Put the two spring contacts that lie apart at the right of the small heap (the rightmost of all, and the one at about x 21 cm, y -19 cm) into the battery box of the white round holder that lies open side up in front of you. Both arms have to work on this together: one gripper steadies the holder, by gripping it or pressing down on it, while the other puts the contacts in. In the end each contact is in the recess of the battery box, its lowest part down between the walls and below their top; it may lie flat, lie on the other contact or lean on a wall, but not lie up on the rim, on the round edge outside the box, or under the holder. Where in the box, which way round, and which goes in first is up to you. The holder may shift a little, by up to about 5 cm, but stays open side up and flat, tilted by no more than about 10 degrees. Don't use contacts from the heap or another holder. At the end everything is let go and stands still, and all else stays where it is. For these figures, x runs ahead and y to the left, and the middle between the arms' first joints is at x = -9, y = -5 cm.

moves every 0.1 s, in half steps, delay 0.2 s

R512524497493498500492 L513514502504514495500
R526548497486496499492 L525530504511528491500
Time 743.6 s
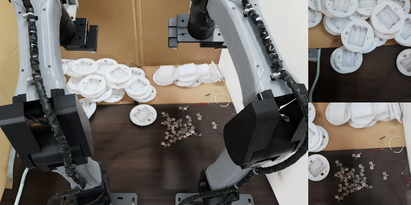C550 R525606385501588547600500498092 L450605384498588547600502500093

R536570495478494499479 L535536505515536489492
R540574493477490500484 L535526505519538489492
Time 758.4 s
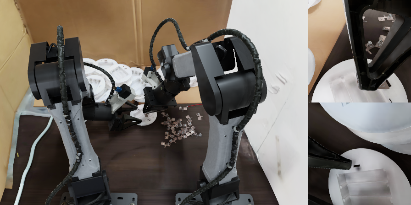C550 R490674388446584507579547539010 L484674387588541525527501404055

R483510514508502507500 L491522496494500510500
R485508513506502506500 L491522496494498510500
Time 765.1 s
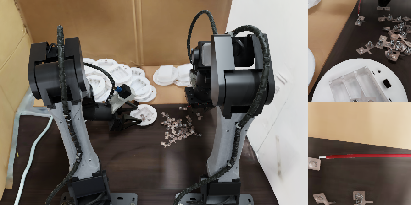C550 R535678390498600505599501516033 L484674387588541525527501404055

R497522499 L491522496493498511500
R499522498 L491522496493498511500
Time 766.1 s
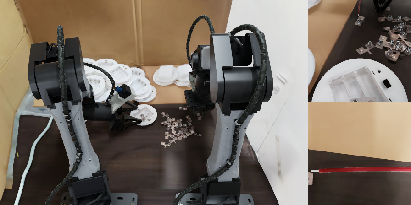C550 R535681391498600507599501517026 L484674387588541525527501404055

R497518490496500500494 L491522496493498511500
R498518489496500500494 L491522496493498511500
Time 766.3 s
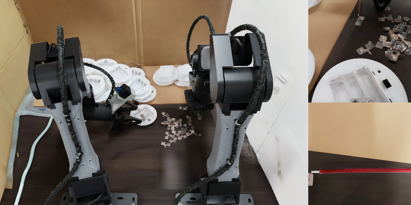C550 R535681391498600507599501517022 L484674387588541525527501404055

R497518488496500500494 L491522496494498513500
R497518488494500501494 L491522496495500512500
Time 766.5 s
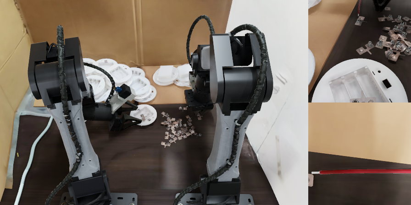C550 R535681392498600508599501517016 L484674387588541525527501404055

R497518488493500500495 L491522496495500512500
R497518488493500500495 L491522496494500513500
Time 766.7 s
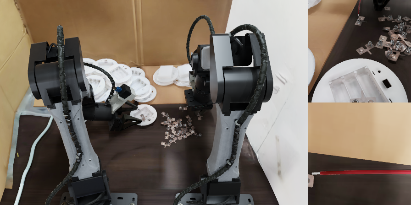C550 R535681392498600508599501517013 L484674387588541525527501404055

R497518488494500501495 L491522496494498513500
R497518488494500501495 L491522496493498511500
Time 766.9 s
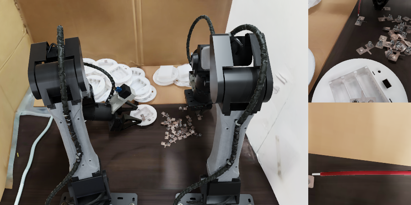C550 R535681392498600508599501517010 L484674387588541525527501404055

R497518488493500500495 L491522496494498510500
R497518488493500500495 L491522496495500512500
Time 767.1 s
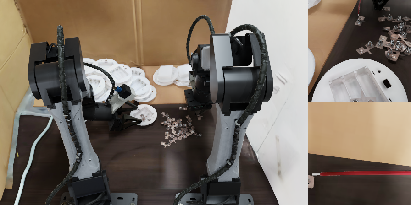C550 R535681392498600508599501517010 L484674387588541525527501404055

R497518488493500500507 L491522496495500512500
R498518489 L491522496493498511500
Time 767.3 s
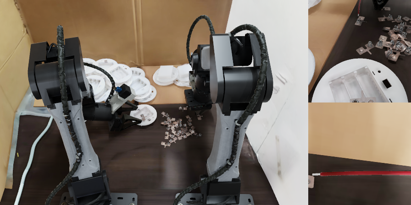C550 R535681392498600508599501517010 L484674387588541525527501404055

R497518488 L491522496493498511500
R497518488 L491522496493498511500
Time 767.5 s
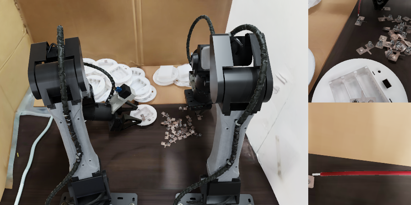C550 R535681392498600508599501517010 L484674387588541525527501404055

R497518488 L491522496495500512500
R497518488 L491522496495500512500
R497518488 L491522496493500511500
R497518488 L491522496493498511500
R497498488 L493522495493498511500
R497478488 L491522496495498512500
R489450488495498503500 L491522496495500512500
R480422493498498508500 L491522496495500512500
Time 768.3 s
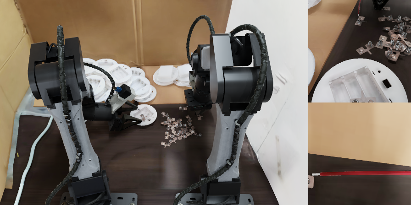C550 R535680391498600507599501517010 L484674387588541525527501404055

R472406500503496510500 L491522496494498513500
R447418501507492519500 L491522496494498513500
